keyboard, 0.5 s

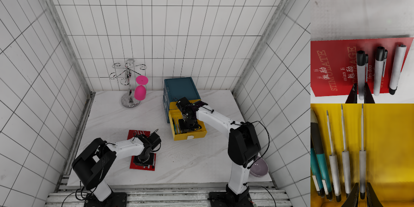R 185 803 472, -1 99 13, 99 -1 11, 15. L -53 886 305, 1 100 0, 99 -1 -12, 9. Camera 906, 0 77 64, 100 -1 0

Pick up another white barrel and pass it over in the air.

R> r36 s4 i2 j1 x1 L> d14 r39 w22 i9 e26 l4 x9
